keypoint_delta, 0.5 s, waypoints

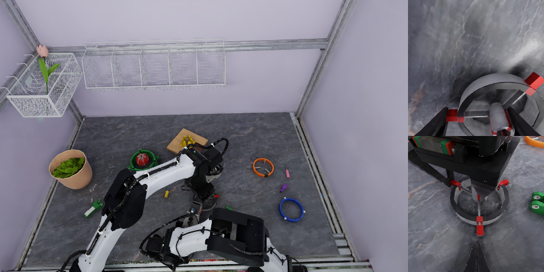R -33 867 306, 26 55 80, 95 2 -33, 0. L -17 865 404, 6 100 0, 67 -4 -74, 68. Camera 888, 0 78 63, 100 1 0

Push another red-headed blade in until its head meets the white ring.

R505502511503501499503500499 L500500500496500504504500495
